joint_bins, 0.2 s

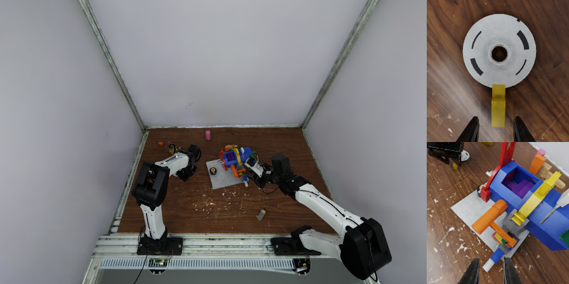R joints 22 67 41 -14 -22 -26, 288 -114 162, 50 62 -60, 82 -55 11, 26. L joints -19 110 71 -47 -14 -73, 349 226 27, 15 21 -97, 80 -60 0, 38. Camera -130 49 910, 64 2 -77, 0 -100 -2

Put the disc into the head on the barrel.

128 128 128 128 128 128 70 128 128 128 128 128 128 103
